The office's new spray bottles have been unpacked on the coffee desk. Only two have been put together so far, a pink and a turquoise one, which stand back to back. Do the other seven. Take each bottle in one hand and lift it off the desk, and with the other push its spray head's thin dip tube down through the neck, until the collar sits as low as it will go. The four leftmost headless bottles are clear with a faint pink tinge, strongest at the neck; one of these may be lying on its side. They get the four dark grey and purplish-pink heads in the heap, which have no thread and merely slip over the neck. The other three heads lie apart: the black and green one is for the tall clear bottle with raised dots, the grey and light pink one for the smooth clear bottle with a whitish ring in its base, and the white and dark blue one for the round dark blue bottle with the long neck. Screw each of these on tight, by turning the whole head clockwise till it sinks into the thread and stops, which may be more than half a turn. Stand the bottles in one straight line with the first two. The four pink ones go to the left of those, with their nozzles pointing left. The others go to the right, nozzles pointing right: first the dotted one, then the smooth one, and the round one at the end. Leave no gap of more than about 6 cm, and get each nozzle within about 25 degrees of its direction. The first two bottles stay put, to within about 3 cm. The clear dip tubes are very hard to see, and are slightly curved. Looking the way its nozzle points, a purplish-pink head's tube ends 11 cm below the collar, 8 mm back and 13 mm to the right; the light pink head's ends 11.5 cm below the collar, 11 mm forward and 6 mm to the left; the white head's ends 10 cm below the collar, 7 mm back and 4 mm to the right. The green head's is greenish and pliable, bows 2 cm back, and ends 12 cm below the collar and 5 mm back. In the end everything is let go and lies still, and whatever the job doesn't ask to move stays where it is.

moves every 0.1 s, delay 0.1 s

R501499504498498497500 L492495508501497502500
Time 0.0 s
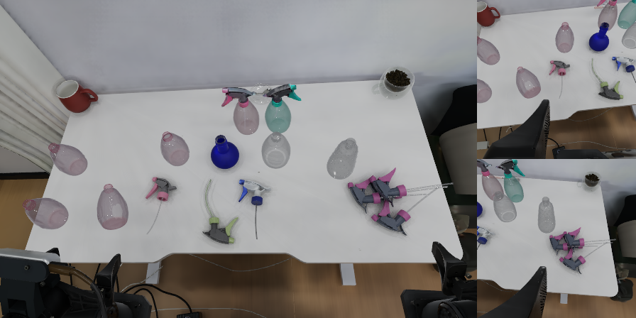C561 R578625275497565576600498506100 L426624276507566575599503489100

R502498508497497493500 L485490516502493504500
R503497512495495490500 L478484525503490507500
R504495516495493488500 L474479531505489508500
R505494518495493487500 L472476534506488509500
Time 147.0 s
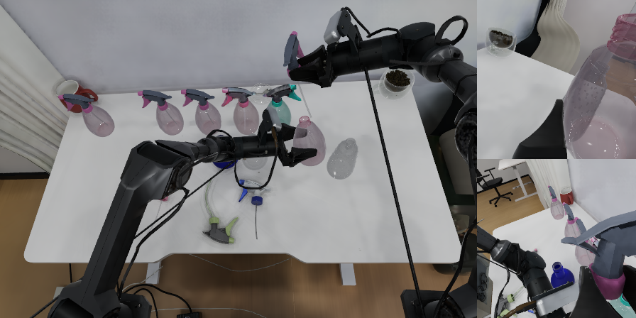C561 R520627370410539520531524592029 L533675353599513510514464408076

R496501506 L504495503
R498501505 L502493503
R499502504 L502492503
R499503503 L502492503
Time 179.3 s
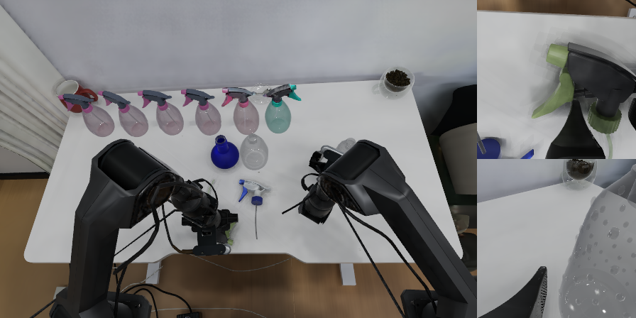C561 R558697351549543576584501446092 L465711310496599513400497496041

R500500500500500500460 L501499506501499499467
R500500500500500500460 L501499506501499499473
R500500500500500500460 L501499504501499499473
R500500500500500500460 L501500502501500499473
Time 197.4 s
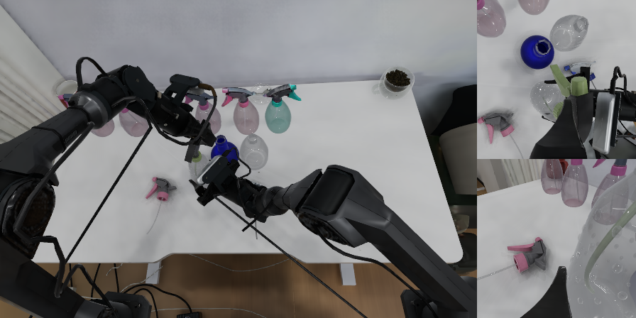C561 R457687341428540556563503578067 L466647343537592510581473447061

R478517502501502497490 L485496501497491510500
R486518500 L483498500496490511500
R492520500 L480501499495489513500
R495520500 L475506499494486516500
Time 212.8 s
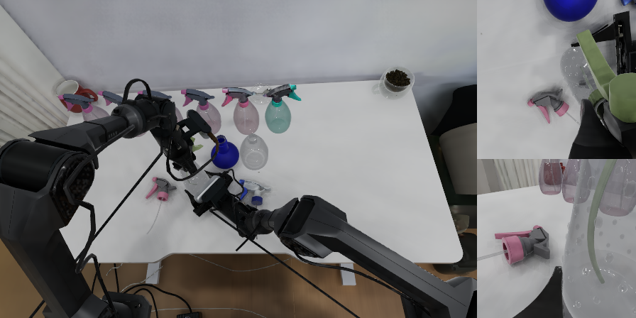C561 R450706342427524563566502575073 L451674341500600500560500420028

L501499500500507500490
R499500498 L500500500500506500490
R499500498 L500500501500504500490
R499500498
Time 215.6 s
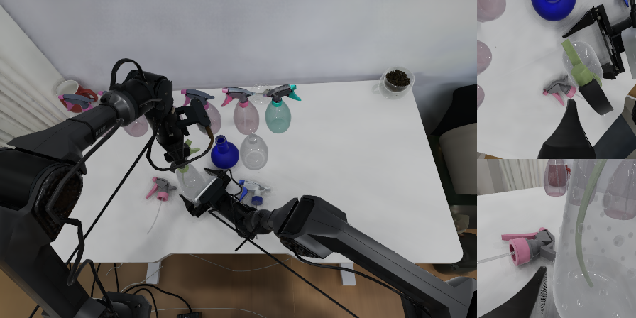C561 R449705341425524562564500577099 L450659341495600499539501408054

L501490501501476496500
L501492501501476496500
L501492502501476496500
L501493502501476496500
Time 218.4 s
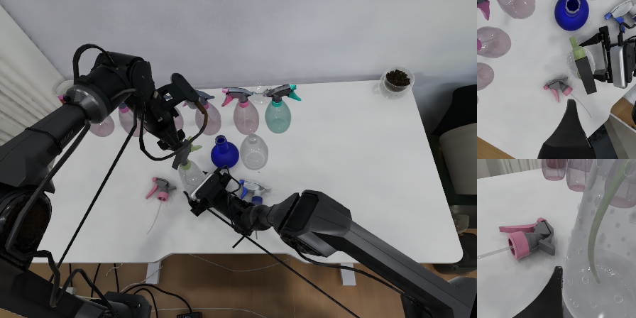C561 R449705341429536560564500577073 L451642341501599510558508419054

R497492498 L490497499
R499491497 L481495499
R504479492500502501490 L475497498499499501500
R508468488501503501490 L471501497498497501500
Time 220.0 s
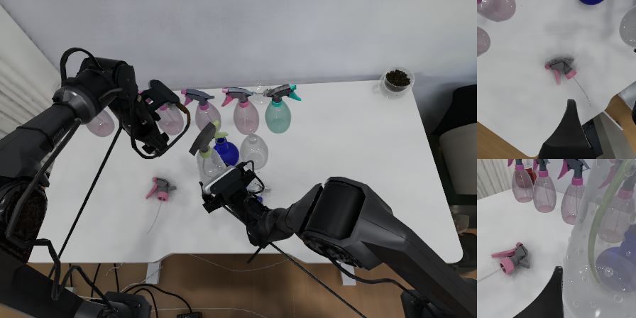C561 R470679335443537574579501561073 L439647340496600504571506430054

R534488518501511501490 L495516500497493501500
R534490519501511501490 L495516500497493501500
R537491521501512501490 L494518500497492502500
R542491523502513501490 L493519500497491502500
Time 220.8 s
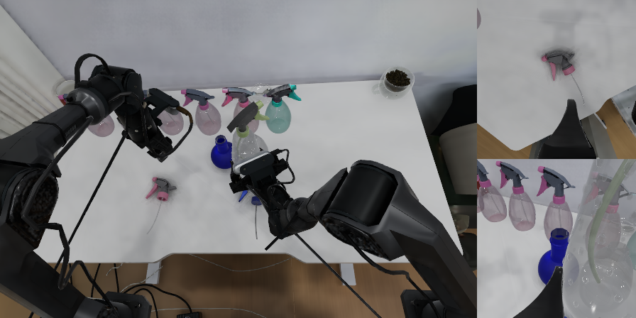C561 R491673344462537585591500541073 L437654340493600498581504441054

R534496521501511501490 L494516501498493502500
R534498521501511501490 L494516500498493501500
R536500523501511501490 L494518500497492501500
R541501526502512501490 L493520499497491501500
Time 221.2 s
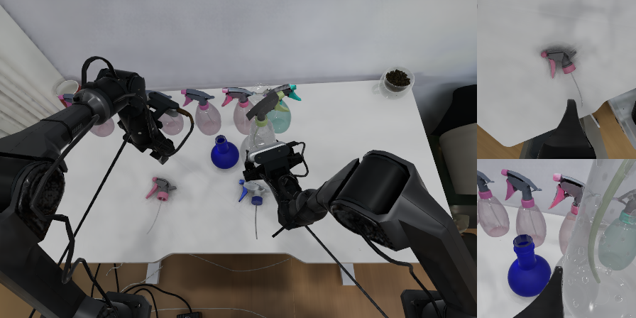C561 R502673350472537589595500530073 L436658340492600495585504447054

R533500521502510500490 L494517499497493501500
R533503522501510500490 L494517499498493501500
R535506524501511500490 L494518499497493502500
R539508528501512501490 L493520499497492502500
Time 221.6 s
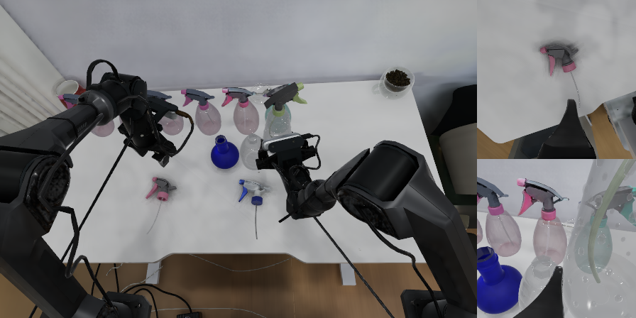C561 R512673356481536591598500520073 L435662339491599492588504453054

R531508522501510501490 L494517499497493502500
R530510523501509500490 L494517500498493501492
R531512526501510500490 L494518500498492501492
R535514531501511500490 L493520500498492501495
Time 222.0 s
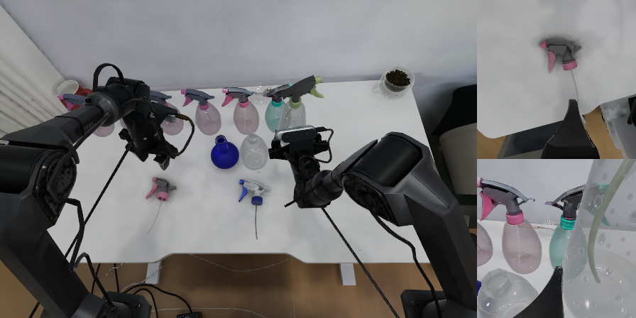C561 R522675363491536593600500510073 L433666339490599488591505460050

R528512524501509500490 L494517500498493501500
R527515524500508500490 L494517500498493501500
R527519526500508500490 L494519499497492501500
R530523531500508500490 L494521500497491502500
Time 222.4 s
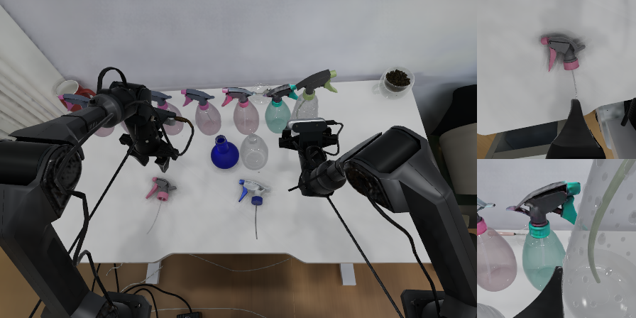C561 R531678371500535594600501500073 L432670338490598485594505467047

R524519523500506499490 L495517501498493501500
R521522523500505499490 L495517501499493501500
R519525526500505499490 L494518501499493501500
R520529531500505499490 L493521501498492501500
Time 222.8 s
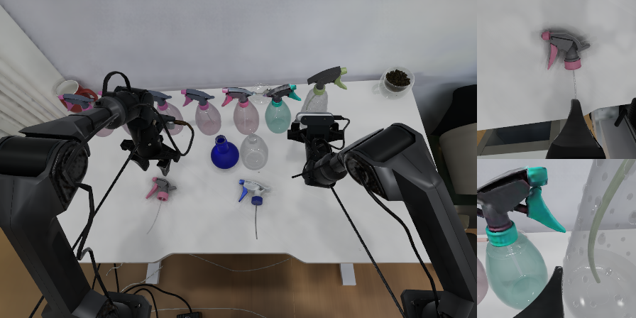C561 R538684379507535594600502492073 L431675338489598481596506474047

R517524523499504499490 L494518501498493501500
R514527522499503499490 L494519500498493501500
R511529522 L494521500498492501500
R510531522500502500490 L494522500498492501500
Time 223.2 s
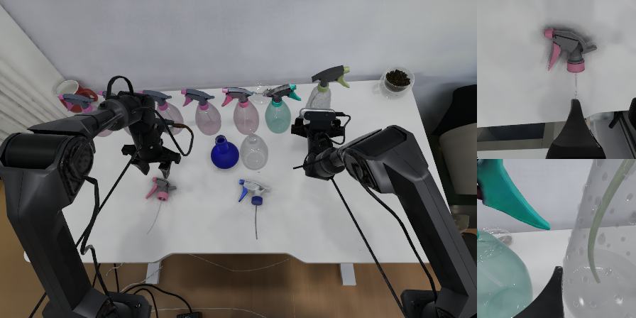C561 R542692387510535593599501488073 L430680337489597478598506480047

R510526517 L495519500499493501500
R507521511 L496520499499494501500
R505516507 L496520499499494501500
R503514505 L495521498499494501500
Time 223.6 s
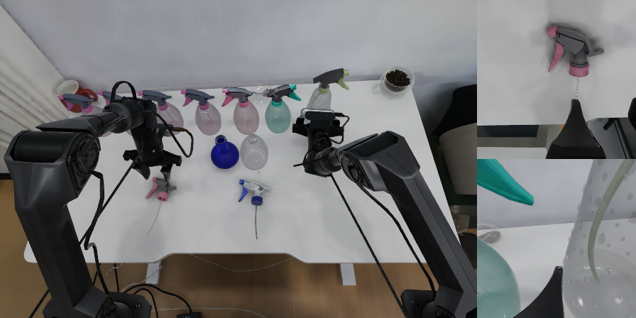C561 R544699391512535593599502486073 L429685337489597476599508487047

R503513504 L495519499499495501500
R504511503 L495516499499496500500
R504510503 L496513499499497500500
R504508503 L496512500
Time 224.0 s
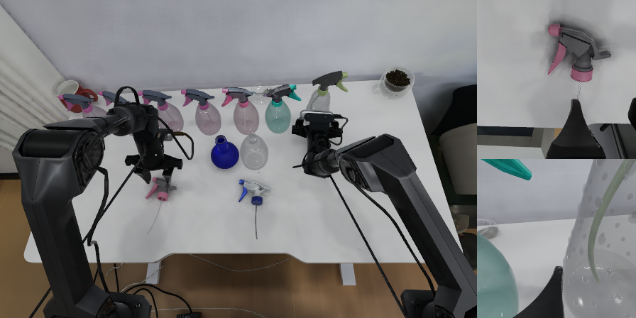C561 R544702392512535593599502486073 L428690336489596474599508491047

R504507502 L497513500
R504507502 L497514499500498500500
R504507502 L497512499
R504506502 L497509498
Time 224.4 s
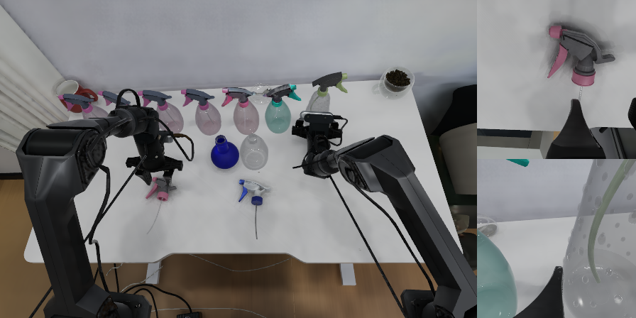C561 R544703392512536593599502486073 L428692336490596474599508492047

R504505502 L497507498
R504504502 L498506498
R504504502 L498506498
R503503501 L497506498
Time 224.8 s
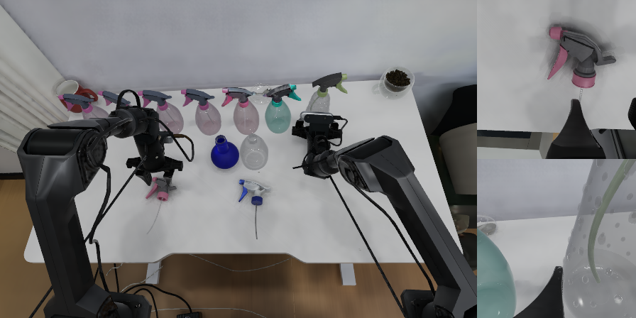C561 R544704392512536593599502486073 L427693336490596474599508492047

R502501501 L498505498
L499503498
L500502498
hold
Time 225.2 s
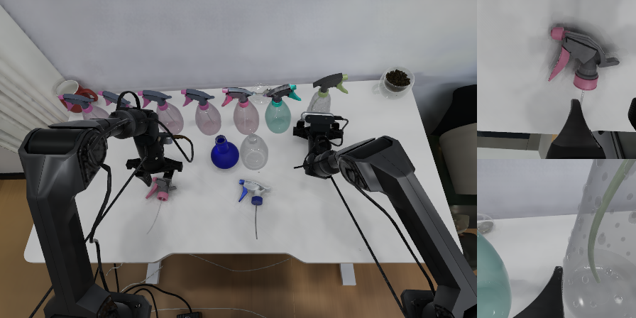C561 R545704392512536593599501487073 L427694336490596474599508493047

hold
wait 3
R500502500 L500500500
R500504500
R500505500500500500514 L500499501
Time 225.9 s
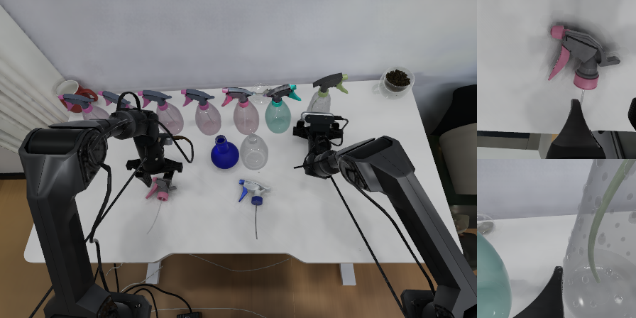C561 R545705392512535593599501487073 L427694336490596474599508493047

R501505500500500500514
R500502500500501500511 L499499501
R501502499 L499499502500501500500
R500499488 L499499502
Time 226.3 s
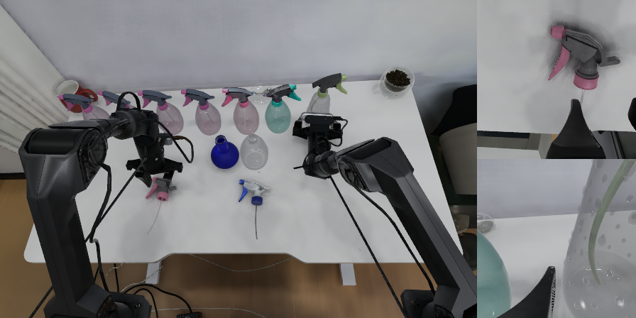C561 R545705393512535593599501487085 L427694336490596474599508493047

R499497477 L499499502501502500500
R497491465499500500515 L499499502
R492484461500499501515 L499499503
R490482464500499501507 L499499502
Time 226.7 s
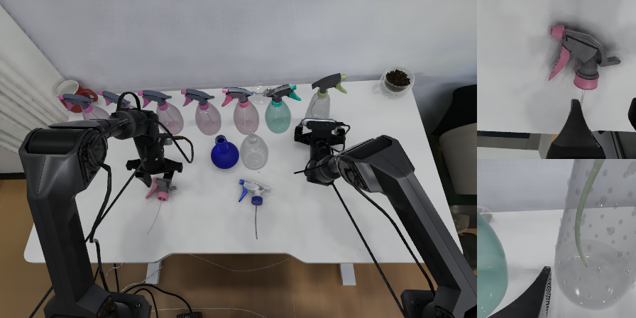C561 R546704386513536592599499487096 L427694336490596474599509493047

R484475472501494501500 L499498502
R479470478501490501500 L499498503
R477469483501489502500 L499498502501502500500
R470470485501484502500 L500498502
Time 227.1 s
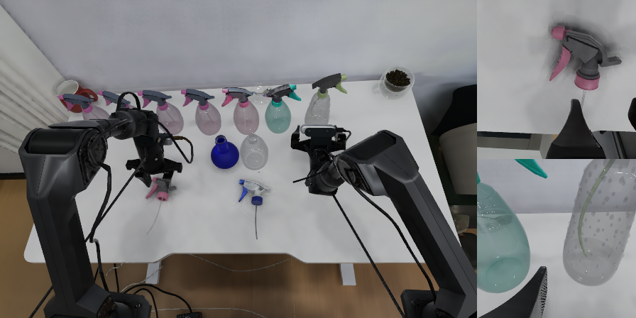C561 R541696377507535593600500493099 L426694336490596474599509492047

R464472485501480501500 L500498503
R471480488501484501500 L500498503
R469482486501482500500 L500498502
R466482482500479500500 L500498502
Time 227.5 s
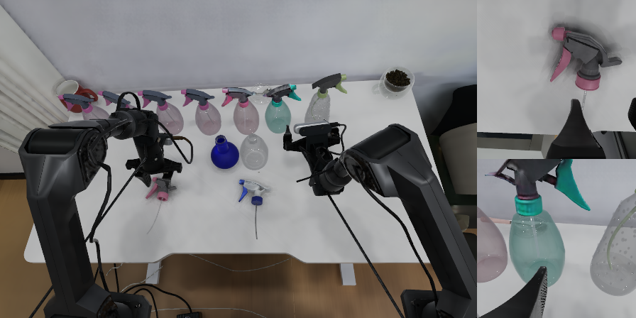C561 R532688375489534594599500512099 L426694336489596474599509491047

R473487485500484500500 L500499502
R471488482500483500500 L500499502500501500500
R469489479499480500500
R465489473499476500500 L499500501500502500500
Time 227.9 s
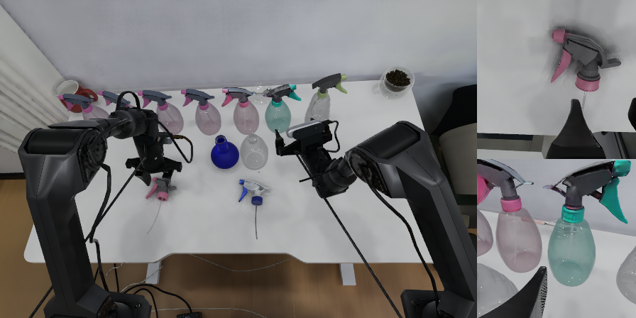C561 R523683371470533590595500531099 L426694337489596475599509490047

R463490470499474500500
R467496471498476499500
R473499473498480499500
R478501477498484499500
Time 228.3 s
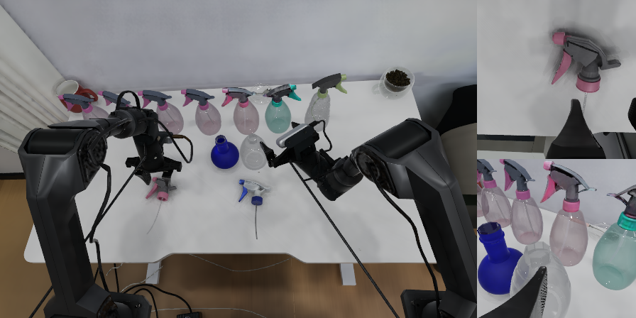C561 R511680363446533578582500557099 L426694337489596475599509489047

R488502484498490499500
R491506489498493499500
R493508492498494499500 L500500500500501500500
R493510493498495499500
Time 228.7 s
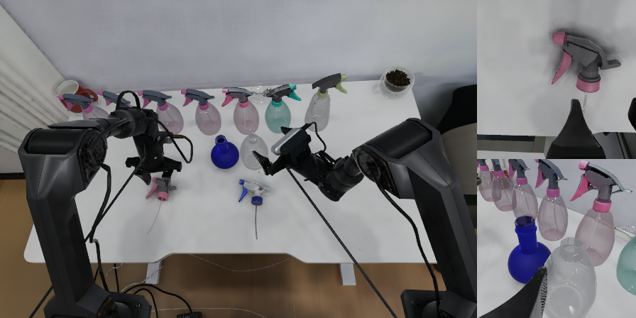C561 R505681358437533570574499567099 L426694337489596475599509489047

R493511494498496499500
R494512494498496499500
R494511494498496499500
R494510494498496499500 L500501500
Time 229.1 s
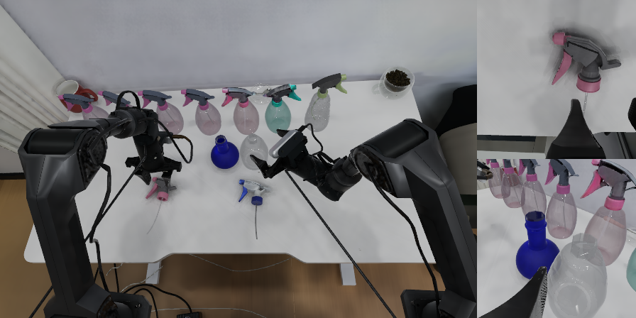C561 R503683357433534566570499571099 L426694337489596475599509488047

R496508495498498499500
R497508497
R498508498
R498508497
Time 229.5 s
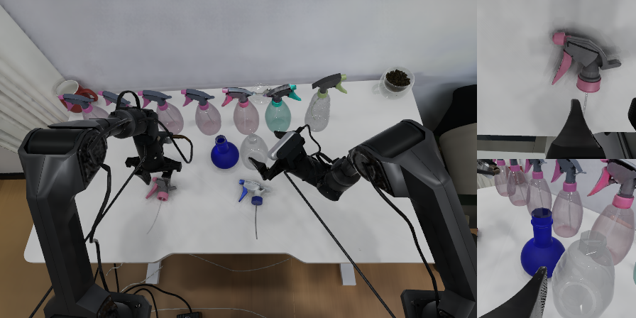C561 R502684357432534565568499573099 L426694337489596475599509488047

R499507497
R500506497
R500505498
R500505498
R500504498
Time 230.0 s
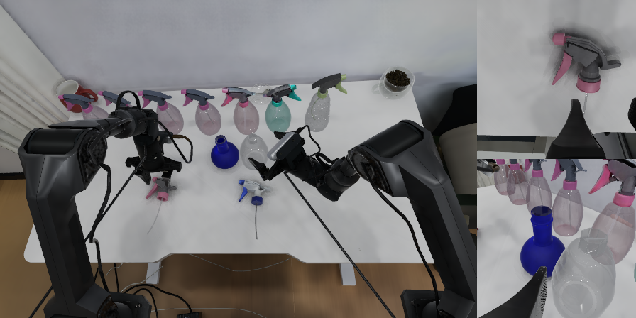C561 R502685357432534565568499573099 L426694337489596476599509488047

R499503498
R499502498
hold
hold
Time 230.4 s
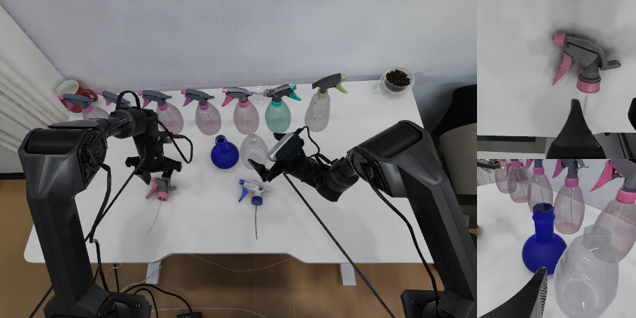C561 R501685356432535564568499573099 L426694337489596476599509488047

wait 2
R497507504500499500500 L499508498
R493513507 L498515496
R487523512 L497527493
R483530515 L496535490
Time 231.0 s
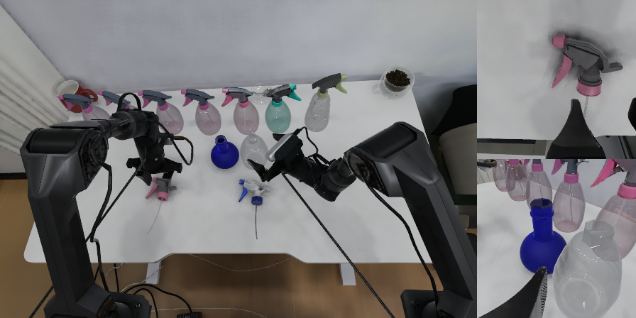C561 R500688358432536564568500573099 L426697337489596476599508488047

R485524511500499501500 L496530492
R487522509 L496526493
R488521510 L496523495
R490516510 L497519496
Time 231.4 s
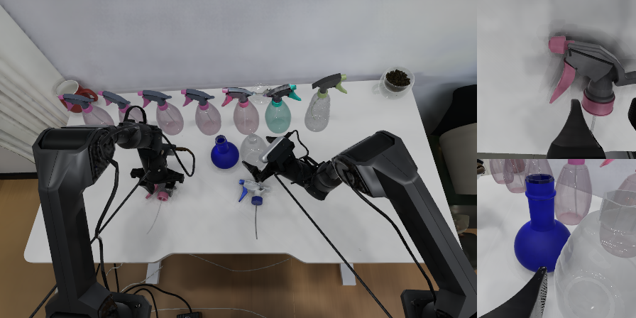C561 R496698361431536563568500574099 L425706334489596476599508486047

R493511507 L498514496
R496504504 L498508498
R498500502 L499503499
R499498502500500500460 L499502499500499501460
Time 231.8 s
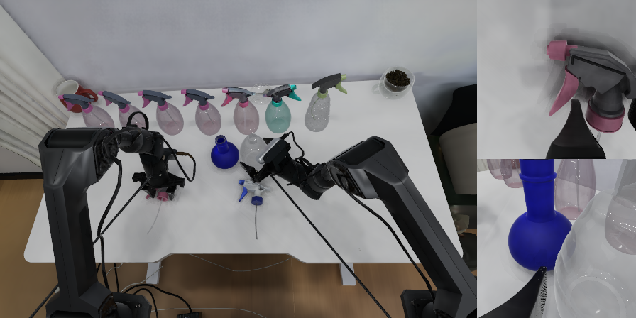C561 R494702363431536563568500574099 L424710333489596476599508486047

R499498501500500500460 L499501499500499501460
R499498502501500500460 L499501499500499500467
R499498502501500500460 L499501498500499500468
R499498501501500500460 L500501498500499500468
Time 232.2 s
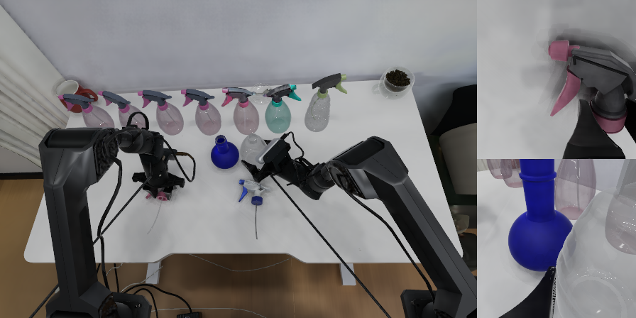C561 R494702363431536563568501574084 L424710333488596476599508486033

R499498501501500501460
R499490501 L500493499
R500482501 L500485498
R500477499 L502471499
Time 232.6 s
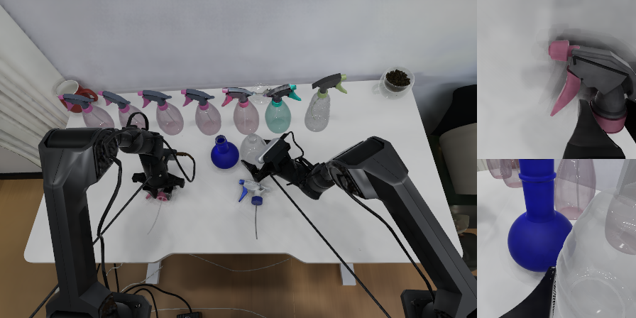C561 R494702363431536563568501574084 L424710333488596476599509486033

R501474499499500501490 L504458502501501498490
R501476498 L506456503501502498490
R502481496 L512457503502504495490
R502485495498500501490 L518458503503505493490
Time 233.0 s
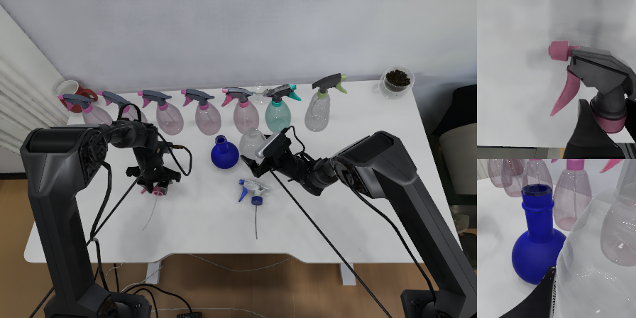C561 R494695363431536563568502573084 L424699334489597478599508486033

R503487495 L522457504504507492490
R502490496 L519467504503506493490
R502490495499500502490 L522468505504507492490
R503489494498500502490 L526466505505508491490
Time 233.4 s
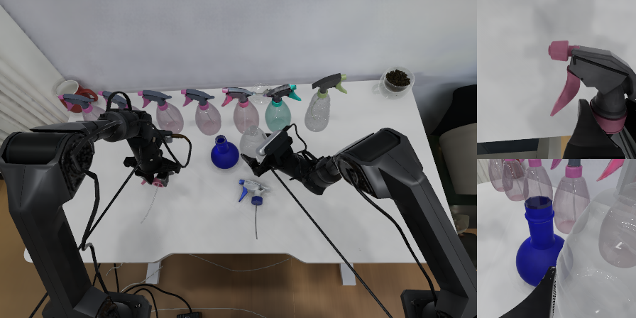C561 R495692362432536563569504572084 L429688336495598483598502481033

R504487493498500503490 L530461507506509489490
R502488495 L525469505505507491490
R502487495499500503490 L526470506505508490490
R503486494499500503490 L529467508506509489490
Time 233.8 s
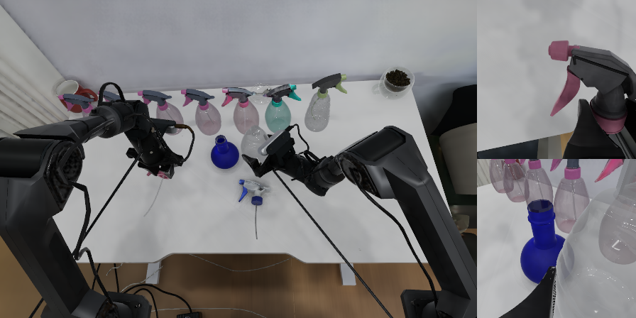C561 R496690360432537563570507572084 L436679337503599488597494475033

R504485493498501503490 L534462509507511488490
R502487495 L526470508506508491490
R502488495499500503490 L527470509507508490490
R503487493499500504490 L530468510508509489490
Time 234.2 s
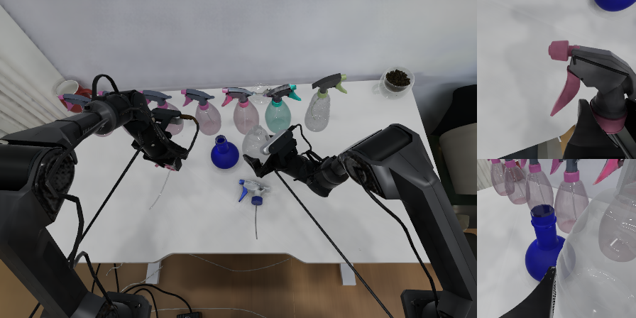C561 R497688358432538563570510570084 L443671339512599493593486466033

R504487492498500504490 L534464512509511487490
R504486492498501504490 L538461513510512486490
R504486492498501504490 L539460512510512486490
R504487492499501504490 L537462511509511487490
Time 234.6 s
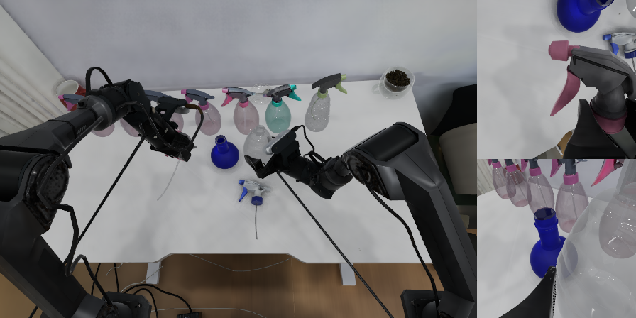C561 R498686356432538562571514569084 L452662342524597499587478457033

R504487492498501504490 L538462511510512486490
R504487492498501504490 L539462511510512486490
R504487492498501504490 L537464510510512486490
R504488492498501504490 L538463510510512486490
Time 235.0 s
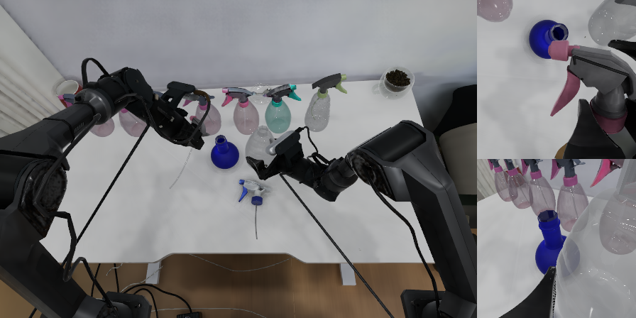C561 R499684353431539562571519567084 L463654345537593503579471446033

R504488492498501504490 L540462510511512485490
R504488493498501504490 L537463509510512486490
R504488492498501504490 L539463509510512486490
R504488492498501504490 L540463509511513485490
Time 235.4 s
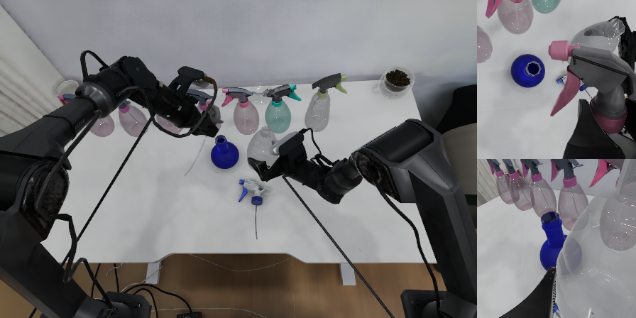C561 R500682351431539561572523566084 L473645349550587507568466435033

R504489492498501504490 L538467508510512486490
R504489492498501504490 L539469507509512486490
R504488492498501504490 L541469507509512485490
R503489493499501504490 L538471506509512487490
